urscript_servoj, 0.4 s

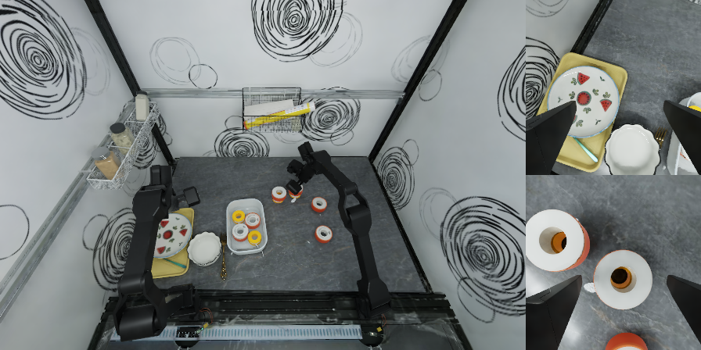R joints 18 140 128 -61 -10 -31, 506 -111 79, 21 25 -94, 77 -64 0, 85. L joints 8 70 72 -61 -8 -14, 288 369 240, 48 21 -85, 41 -91 1, 85. Camera -123 58 896, 64 -1 -77, -1 -100 0
servoj([0.3129, 2.4446, 2.2309, -1.0702, -0.1766, -0.5433]) # right
rq_move(4) # right
servoj([0.1365, 1.2242, 1.2577, -1.0688, -0.1462, -0.2476]) # left
rq_move(2) # left

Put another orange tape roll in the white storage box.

servoj([0.3124, 2.4571, 2.1673, -1.0012, -0.1746, -0.5432]) # right
